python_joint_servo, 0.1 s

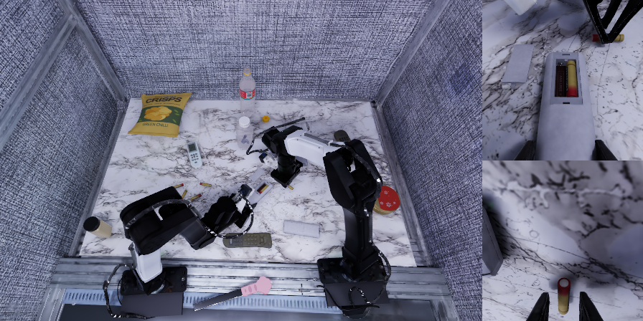R joints 28 119 83 -63 2 -16, 308 -148 23, -11 -12 -99, 70 -71 1, 24. L joints -54 109 23 56 -6 -3, 242 -1 13, 59 -63 -51, -73 -68 0, 44. Camera -100 20 882, 51 0 -86, -5 -100 -3
right.servo_j([0.496, 2.077, 1.446, -1.094, 0.039, -0.286])
right.gripper.move(0.024)
left.servo_j([-0.948, 1.907, 0.404, 0.980, -0.111, -0.050])
left.gripper.move(0.044)

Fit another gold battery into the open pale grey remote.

right.servo_j([0.492, 2.088, 1.430, -1.065, 0.034, -0.287])
right.gripper.move(0.025)
left.servo_j([-0.948, 1.906, 0.404, 0.989, -0.112, -0.050])
left.gripper.move(0.020)
